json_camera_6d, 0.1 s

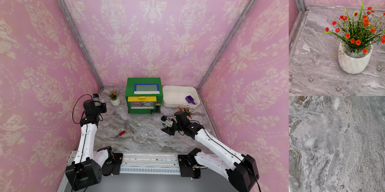R 146 237 761, -64 24 73, 41 -69 59, 50. L -334 66 785, -9 -33 94, 99 -9 7, 50. Camera 889, 0 -63 -78
{"right": {"position": [0.146, 0.237, 0.761], "rotation": [-0.644, -0.683, -0.344, 0.414, -0.690, 0.594], "gripper": 0.050}, "left": {"position": [-0.334, 0.066, 0.785], "rotation": [-0.064, -0.940, -0.334, 0.994, -0.091, 0.067], "gripper": 0.050}}

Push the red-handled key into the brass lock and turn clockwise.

{"right": {"position": [0.103, 0.231, 0.762], "rotation": [-0.659, -0.617, -0.431, 0.297, -0.739, 0.605], "gripper": 0.050}, "left": {"position": [-0.334, 0.066, 0.785], "rotation": [-0.064, -0.941, -0.334, 0.994, -0.091, 0.067], "gripper": 0.050}}
